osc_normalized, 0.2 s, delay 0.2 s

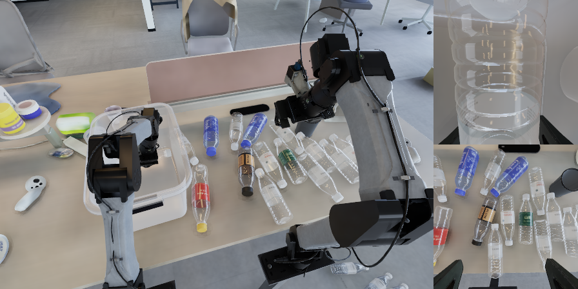R 269 -276 325, 50 -2 -87, 0 -100 3, 92. L 497 181 24, 27 28 -92, 95 5 30, 69. Camera -115 45 719, 65 -18 -74, -26 -97 0

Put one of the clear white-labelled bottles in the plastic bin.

[0.000, 0.000, 0.000, 0.000, 0.000, 0.000, -1.00, 0.005, 0.000, -0.003, -0.006, -0.004, 0.007, -0.52]
